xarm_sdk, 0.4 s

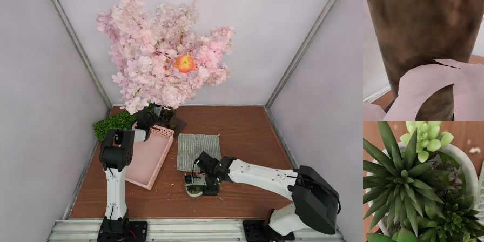R 172 -51 34, 0 22 -98, 100 0 0, 67. L 571 123 138, 61 -79 -4, -79 -61 4, 53. Camera -50 59 797, 64 0 -77, -1 -100 0
right.set_servo_cartesian([171.8, -50.6, 34.4, -179.9, -12.6, 90.1])
right.set_gripper_position(625)
left.set_servo_cartesian([571.0, 123.3, 138.5, 132.3, -86.6, -4.5])
left.set_gripper_position(497)

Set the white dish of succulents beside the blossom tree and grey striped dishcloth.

right.set_servo_cartesian([166.6, -34.4, 20.1, -179.4, -16.8, 93.5])
right.set_gripper_position(244)
left.set_servo_cartesian([566.9, 124.0, 168.6, 129.9, -88.5, -2.1])
left.set_gripper_position(115)
